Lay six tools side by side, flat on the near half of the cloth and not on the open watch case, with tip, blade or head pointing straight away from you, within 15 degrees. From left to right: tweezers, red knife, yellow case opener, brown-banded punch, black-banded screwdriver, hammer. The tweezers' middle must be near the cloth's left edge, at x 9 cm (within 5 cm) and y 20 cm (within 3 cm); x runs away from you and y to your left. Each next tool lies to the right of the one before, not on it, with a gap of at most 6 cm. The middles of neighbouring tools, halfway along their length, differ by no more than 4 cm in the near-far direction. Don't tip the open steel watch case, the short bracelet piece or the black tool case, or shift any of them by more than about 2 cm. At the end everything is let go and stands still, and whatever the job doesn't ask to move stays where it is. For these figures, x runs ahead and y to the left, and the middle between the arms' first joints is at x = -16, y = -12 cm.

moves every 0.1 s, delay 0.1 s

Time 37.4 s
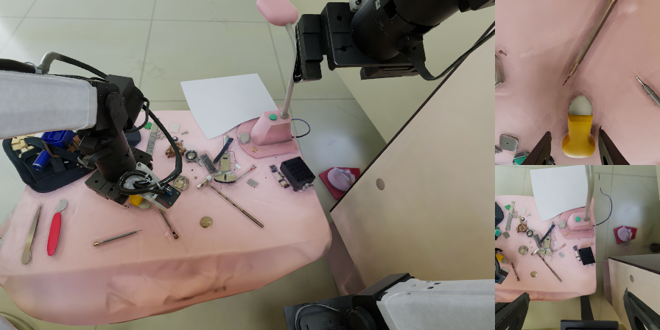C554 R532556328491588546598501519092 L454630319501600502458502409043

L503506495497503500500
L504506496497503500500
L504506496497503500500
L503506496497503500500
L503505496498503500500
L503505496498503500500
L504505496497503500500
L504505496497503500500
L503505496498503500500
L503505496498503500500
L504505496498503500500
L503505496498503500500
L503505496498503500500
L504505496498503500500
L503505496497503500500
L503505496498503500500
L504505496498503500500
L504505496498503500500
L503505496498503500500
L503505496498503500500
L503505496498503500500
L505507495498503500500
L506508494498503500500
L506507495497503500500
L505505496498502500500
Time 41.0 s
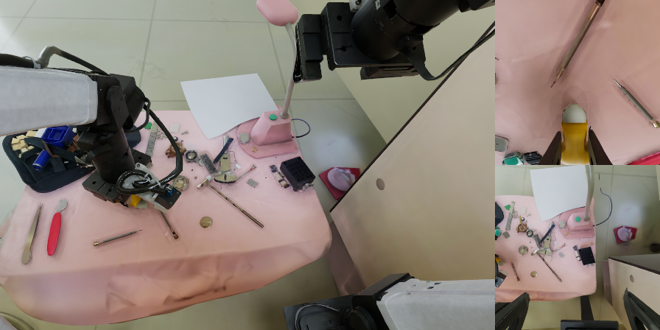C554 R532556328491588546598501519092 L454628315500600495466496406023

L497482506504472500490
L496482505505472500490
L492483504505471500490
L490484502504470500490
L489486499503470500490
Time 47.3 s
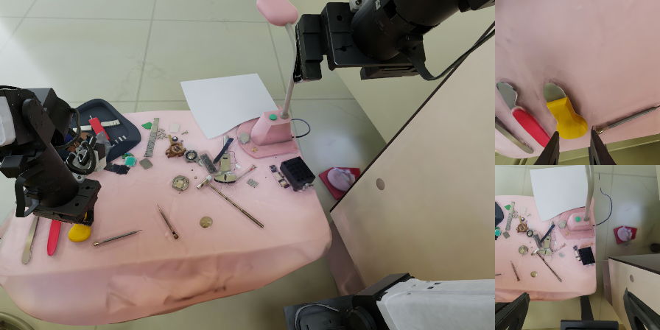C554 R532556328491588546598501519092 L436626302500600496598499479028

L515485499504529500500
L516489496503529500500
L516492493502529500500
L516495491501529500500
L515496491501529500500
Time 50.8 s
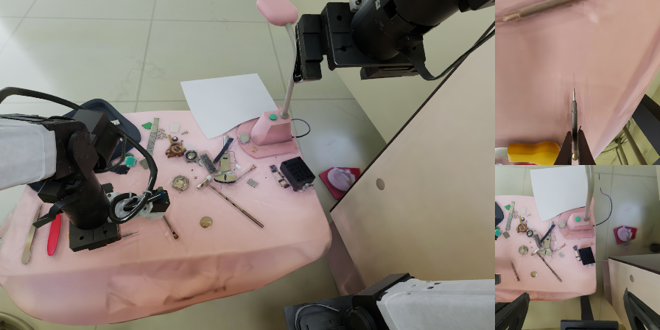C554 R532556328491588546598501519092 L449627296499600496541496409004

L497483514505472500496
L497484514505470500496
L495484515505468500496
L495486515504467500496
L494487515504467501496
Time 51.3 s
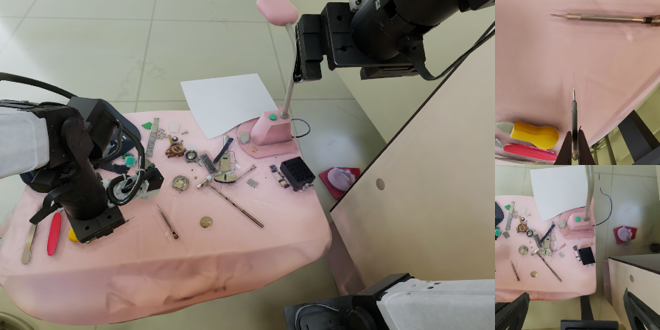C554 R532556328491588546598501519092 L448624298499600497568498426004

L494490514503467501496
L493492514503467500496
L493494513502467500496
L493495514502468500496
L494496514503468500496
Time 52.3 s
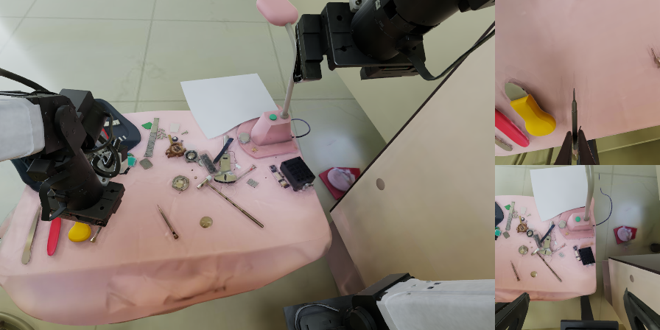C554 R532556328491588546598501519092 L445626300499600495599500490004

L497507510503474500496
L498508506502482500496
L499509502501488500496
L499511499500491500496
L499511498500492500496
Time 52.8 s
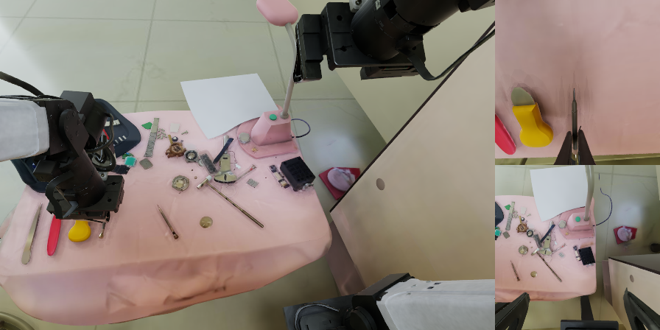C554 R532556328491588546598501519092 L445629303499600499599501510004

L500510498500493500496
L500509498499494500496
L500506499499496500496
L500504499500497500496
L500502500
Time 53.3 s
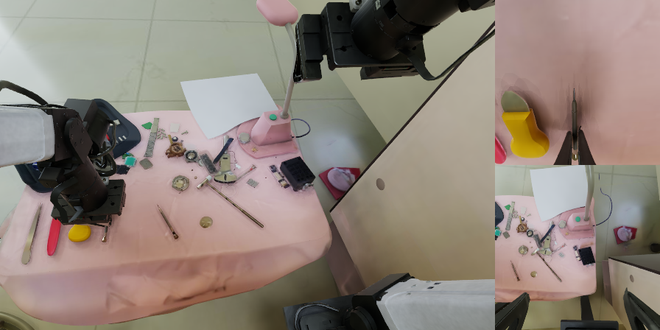C554 R532556328491588546598501519092 L445632303499600498599501514004

hold
hold
hold
L500501500500497500524
L500501500500498500524
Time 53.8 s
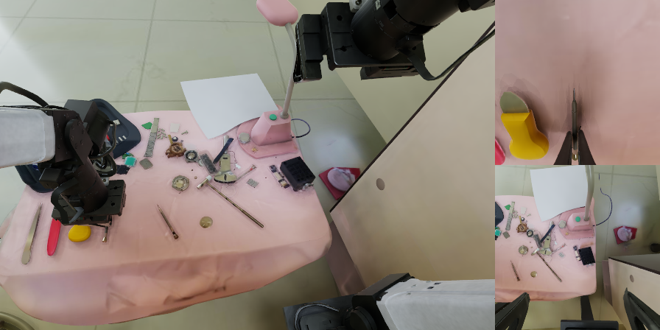C554 R532556328491588546598501519092 L445632303499600498599501515011

L500501500500498500516
hold
hold
hold
L500488500500495500500
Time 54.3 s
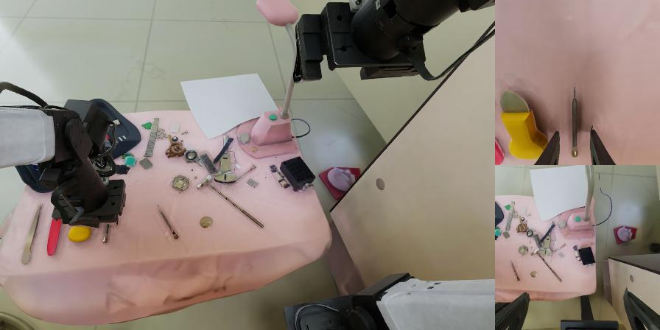C554 R532556328491588546598501519092 L445632303499600498599501516027

L500475499500490500500
L514471504501486500500
L528468516507484500500
L535472518507485500500
L539479513505484500500
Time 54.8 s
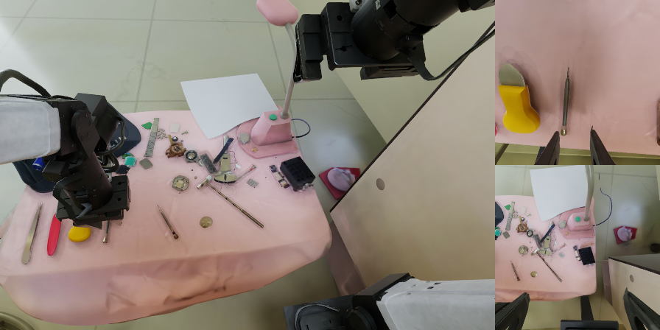C554 R532556328491588546598501519092 L451626301499600494596503528027

L541484514505483500500
L544488513504482500500
L533491510503485500500
L528499507502484499500
L525503508502485499500
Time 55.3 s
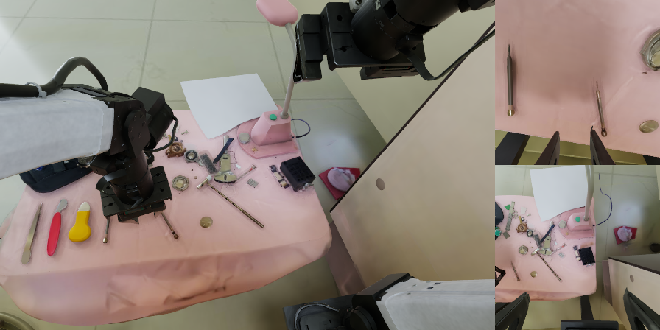C554 R532556328491588546598501519092 L466625303499600497590503543027

L525505508501486500500
L523504510502488499500
L518500511503491499500
L511500510503493499500
L507502510503495499500
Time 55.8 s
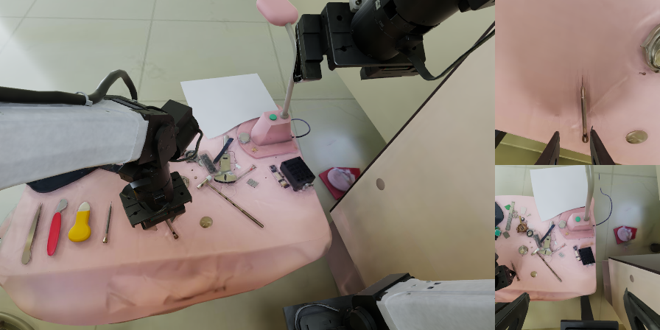C554 R532556328491588546598501519092 L472629303498600495584504555027

L505503509503497499500
L503505505502498499500
L501506502
L500508499499498500500
L499509498
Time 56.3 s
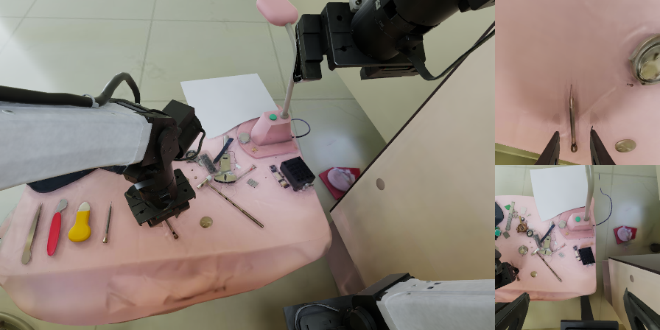C554 R532556328491588546598501519092 L473631305499600499582501558027

L499506498
L499503498
hold
hold
hold
L500501499500500500472
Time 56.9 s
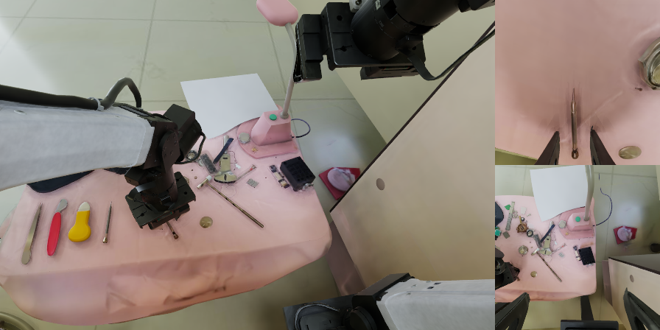C554 R532556328491588546598501519092 L473632305499600498581502558027

L500501499500500500472
L500501500500500500492
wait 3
L500487500
L500473500
L488467502501507500496
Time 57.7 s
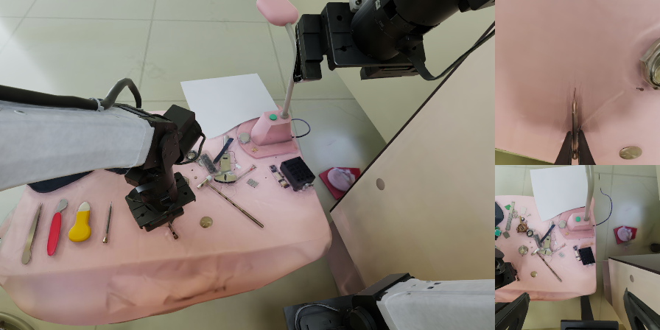C554 R532556328491588546598501519092 L472632302497600493581506558004

L479462512506514497496
L482468515507514497496
L475477513506518497496
L470484511505522498496
L470486509505520499496
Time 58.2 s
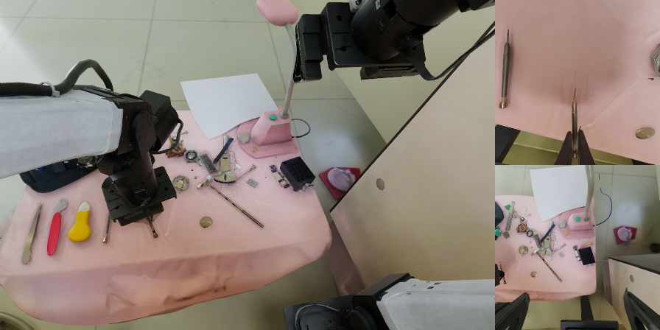C554 R532556328491588546598501519092 L462625304499600495588503547004

L475495504504521499496
L479503501502521500496
L480507500502519500496
L485505502502516500496
L491506501502513500496
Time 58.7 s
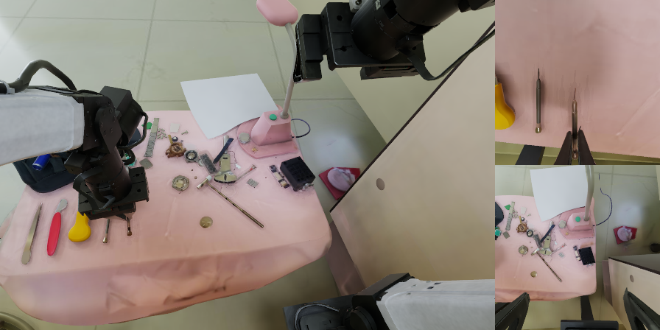C554 R532556328491588546598501519092 L454627304500600497596501529004

L495506502502510500496
L497507500501507501496
L497507500500505501496
L498508500500504501496
L498508500500504501496
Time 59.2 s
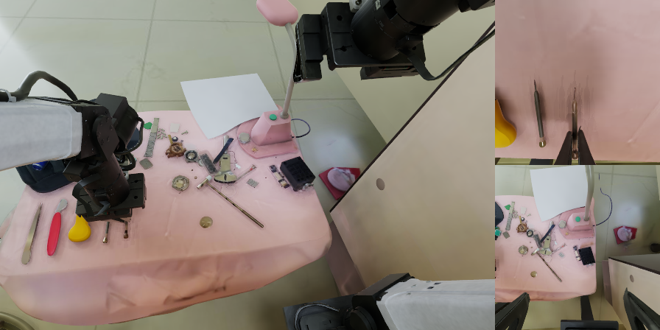C554 R532556328491588546598501519092 L454630304500600499598500521004

L498507500500504501496
L498504500500504501496
L498502500500503501496
hold
hold
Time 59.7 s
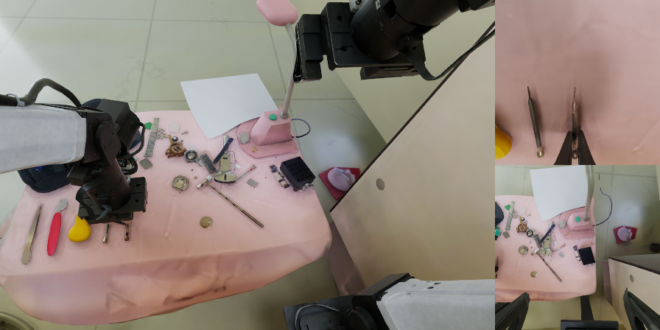C554 R532556328491588546598501519092 L454632304500600498598500520004

hold
hold
hold
hold
hold
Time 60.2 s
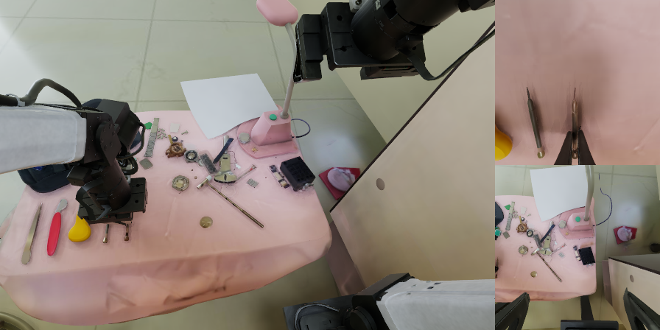C554 R532556328491588546598501519092 L454632304500600498598501518004

hold
hold
hold
hold
L500499501500500500525
L500499501500500500525
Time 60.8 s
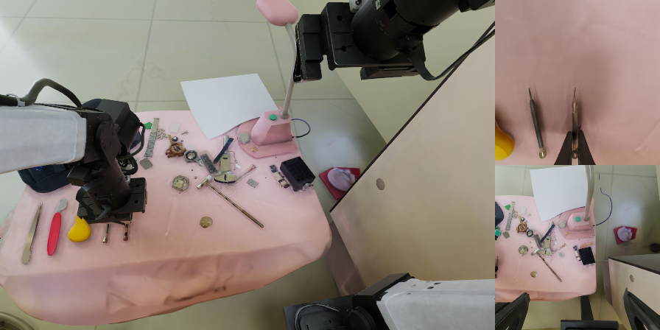C554 R532556328491588546598501519092 L453632304499600498598501518012

L500499501500500500515
hold
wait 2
L500486501500495500500
L500473501500490500500
L512470510502485499500
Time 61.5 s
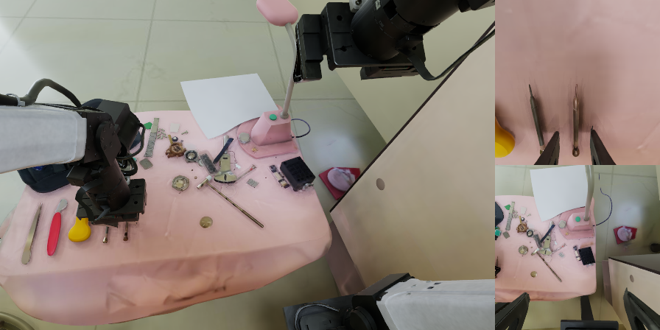C554 R532556328491588546598501519092 L453631301498600493598503519027

L525469522507481499500
L536476524507480499500
L543482521505481499500
L537488517502482499500
L538492515501482499500
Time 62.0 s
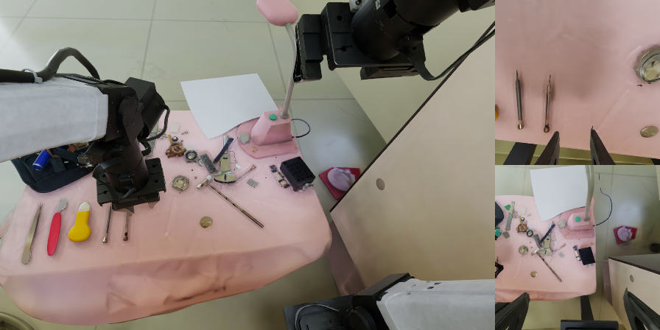C554 R532556328491588546598501519092 L464624309499600498593502537027

L540493516501482499500
L544493517502483499500
L545494517501482499500
L545495517501482499500
L543497516501483499500
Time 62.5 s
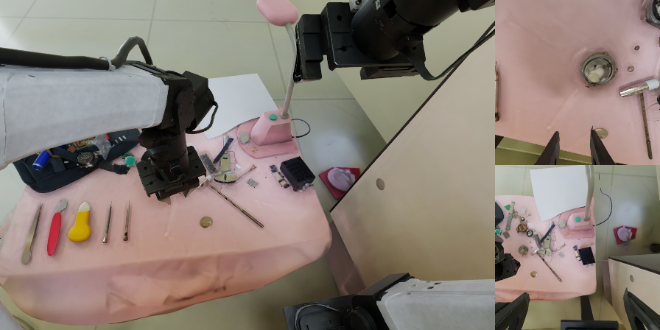C554 R532556328491588546598501519092 L480623315498600498585503552027

L544499515501482499500
L542500514501481499500
L536500512501483499500
L530503509501483499500
L525505508501484499500
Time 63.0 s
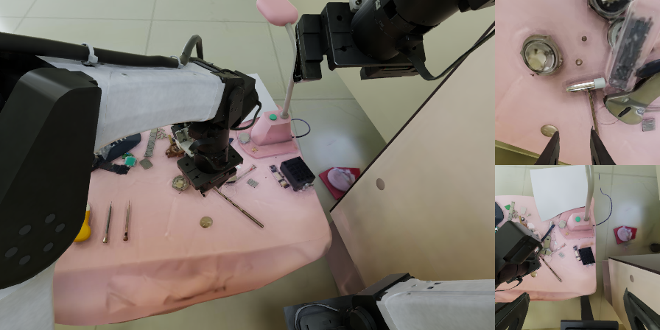C554 R532556328491588546598501519092 L494625320498600498574503567027

L523506506501485499500
L517503505501489499500
L512503503501492499500
L508504503501494498500
L507505502501495498500
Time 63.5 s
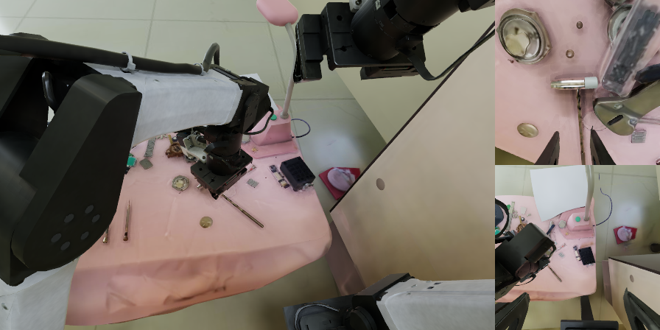C554 R532556328491588546598501519092 L498629321497600497566504575027

L506507501501496499500
L504510498500497499500
L502512496499497500500
L500513494498497500500
L501510494498497500500
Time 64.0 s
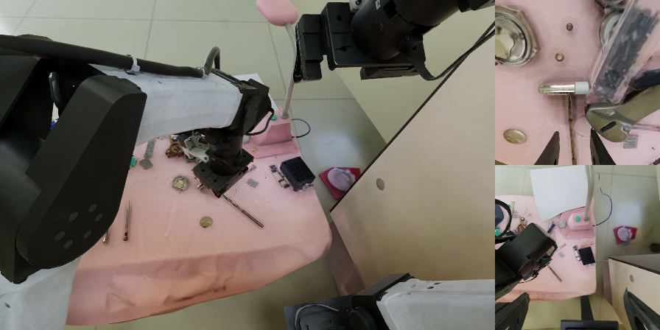C554 R532556328491588546598501519092 L499631323499600499564501577027

L501507495
L502505495
L502505495
L502505495
L501504496
L501504496
L502504495
L502504495
L502504495
L502504495
L502504495
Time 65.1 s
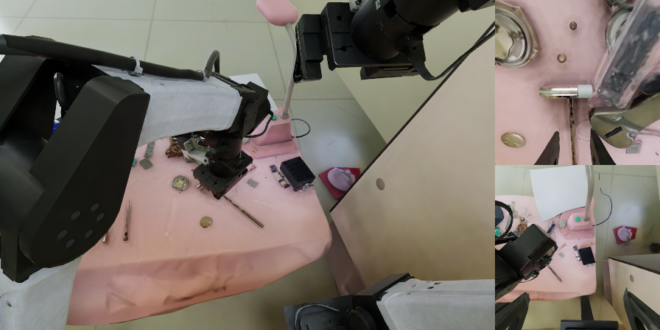C554 R532556328491588546598501519092 L498632322499600499563502578027

L502504496
L502503497
L502502498
L503501498
L503501498
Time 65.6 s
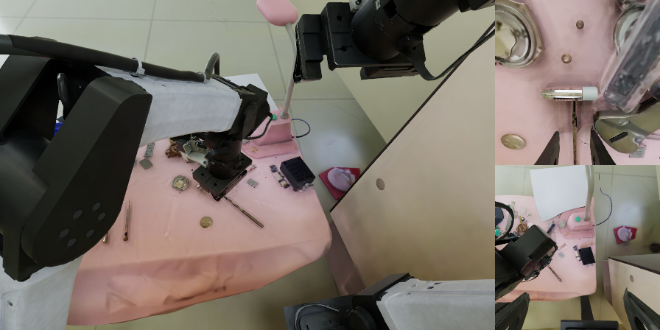C554 R532556328491588546598501519092 L498632322499600498562502579027

L502501498
L502500498
L502501498
L502501498
L502500498
L502500498
L502500498
L502500498
L502500498500501500472
L502500498500501500472
L501500498499501500493
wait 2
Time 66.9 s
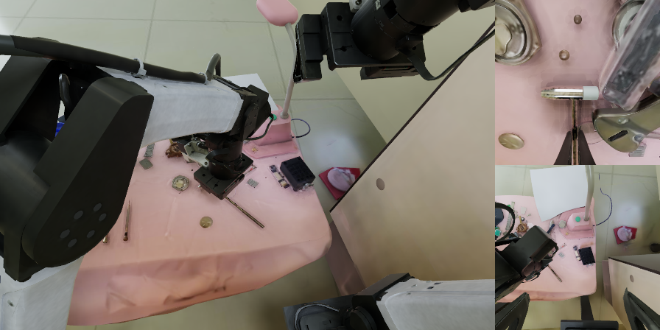C554 R532556328491588546598501519092 L499632322499600498562502578004

hold
L500487499
L500474500
L490470500501508499496
L483467506505517497496
L471468503505522496496
L458471500505523497496
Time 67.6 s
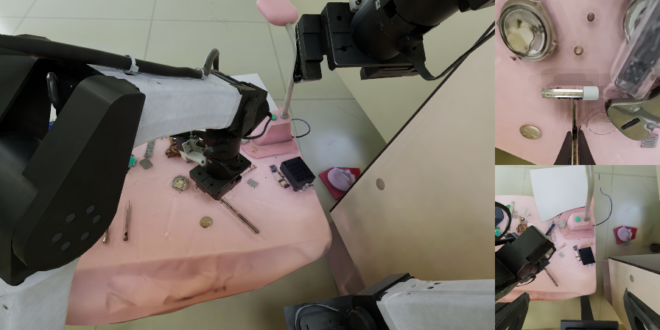C554 R532556328491588546598501519092 L495628319498600495570505571004

L460478499504520498496
L461483498503521498496
L459486497503522499496
L460486498504521498496
L460488499505523498496
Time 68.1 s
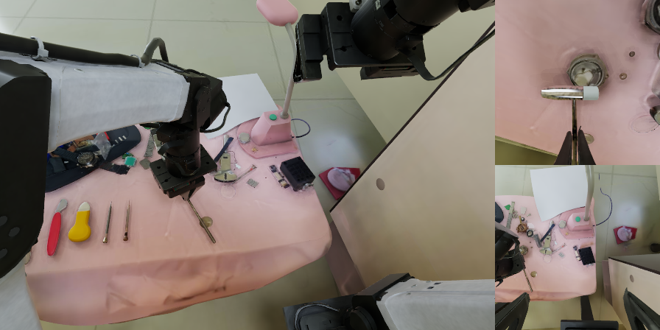C554 R532556328491588546598501519092 L477626315498600492584506553004

L461490499506524498496
L466492500505522498496
L471496501505522499496
L477499502505521499496
L479500501505520499496
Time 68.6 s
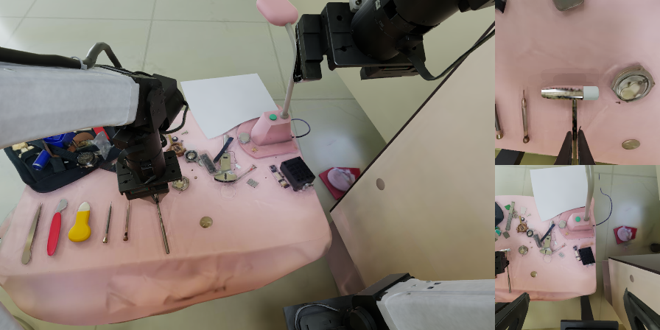C554 R532556328491588546598501519092 L465628313499600494595503532004

L484496503505515499496
L491496505505511500496
L496497507505508500496
L497499506505506500496
L497501505504504500496
